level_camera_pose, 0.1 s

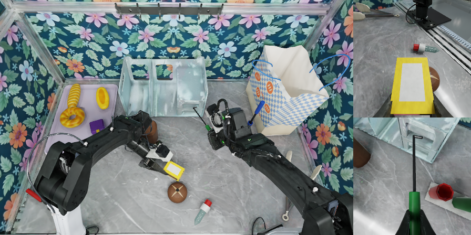R 144 713 378, -31 76 57, 87 -1 49, 14. L -22 738 249, 76 48 -44, -49 -1 -87, 43. Camera 853, 1 85 53, 100 -1 0
R536678344469576557587499549014 L495685312576548456451499413043

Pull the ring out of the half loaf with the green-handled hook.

R549667338493577563599500512000 L511693314571548448441500419032
